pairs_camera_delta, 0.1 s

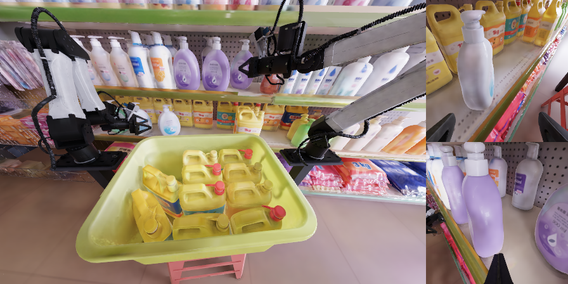R 123 -320 517, -70 -32 64, 71 -43 56, 0. L -380 -104 689, 79 -8 60, 55 50 -66, 94. Camera 495, 2 -79 -61

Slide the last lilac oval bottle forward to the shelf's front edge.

R: position x=+19 y=+2 z=+19 rotation rx=-1.8 ry=+13.8 rz=+10.9 | L: position x=+0 y=+0 z=+0 rotation rx=+0.1 ry=+0.0 rz=+0.0 grip=-1
